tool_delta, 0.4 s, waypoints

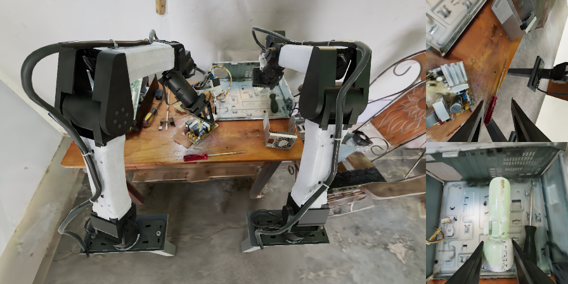R 207 461 638, -3 83 56, 100 3 1, 42. L -9 439 409, 60 77 -20, 46 -55 -70, 41. Camera 560, 2 81 58, 100 -2 0

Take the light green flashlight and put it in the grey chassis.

R511532555504496500458 L488510522515486516499
